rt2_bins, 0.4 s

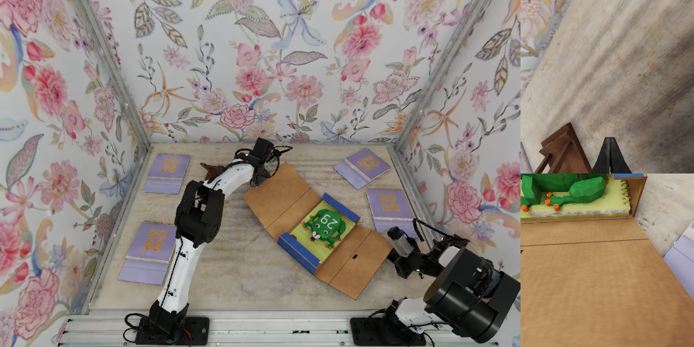R 222 -359 34, 54 44 -72, 65 -76 2, 0. L 536 78 74, 59 0 -81, -63 -63 -46, 0. Camera -136 65 878, 64 -1 -77, 0 -100 1

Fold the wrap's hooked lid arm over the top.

0 137 144 167 125 127 129 255 118 119 129 130 129 127 255
